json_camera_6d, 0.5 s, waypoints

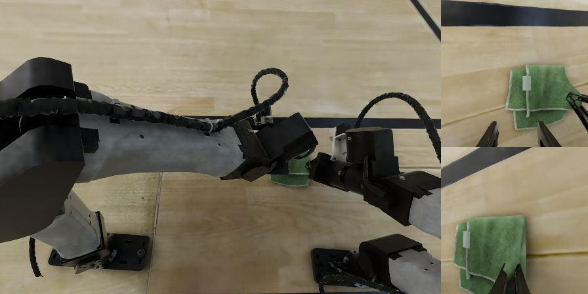R 235 50 588, -24 -8 97, 91 33 25, 9. L 116 26 551, 32 2 95, 95 -1 -32, 41. Camera 562, 4 -48 -88
{"right": {"position": [0.235, 0.050, 0.588], "rotation": [0.337, -0.942, 0.004, 0.912, 0.327, 0.249], "gripper": 0.009}, "left": {"position": [0.116, 0.026, 0.551], "rotation": [-0.003, -1.000, 0.024, 0.948, -0.010, -0.320], "gripper": 0.041}}

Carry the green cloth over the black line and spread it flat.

{"right": {"position": [0.226, 0.044, 0.577], "rotation": [0.368, -0.930, 0.018, 0.882, 0.355, 0.311], "gripper": 0.000}, "left": {"position": [0.122, 0.022, 0.574], "rotation": [0.009, -0.999, 0.052, 0.901, -0.014, -0.433], "gripper": 0.040}}
